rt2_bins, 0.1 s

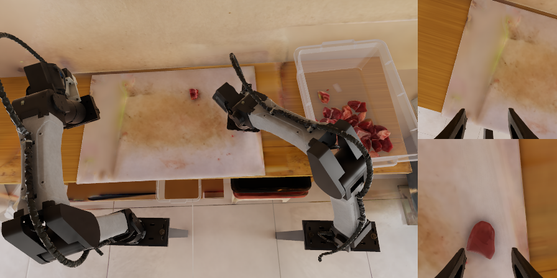R 351 -34 46, 30 -6 -95, -10 -99 3, 52. L 313 418 209, 38 13 -91, 33 -95 1, 49. Camera -6 22 872, 34 7 -94, 2 -100 -7

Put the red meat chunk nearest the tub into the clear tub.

0 128 128 126 128 128 128 111 128 128 128 128 128 128 119
